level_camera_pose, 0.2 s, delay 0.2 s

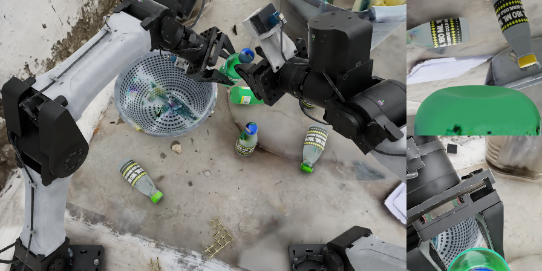R 92 436 350, -55 49 68, 73 -12 67, 53. L 69 530 395, 81 58 -10, 31 -27 91, 49. Camera 742, 1 91 41, 100 -1 0
R523609338445549568573488567053 L517632349581558490531473591049

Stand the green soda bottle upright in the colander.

R521611341446549569574488566052 L517632349581558490531473591044
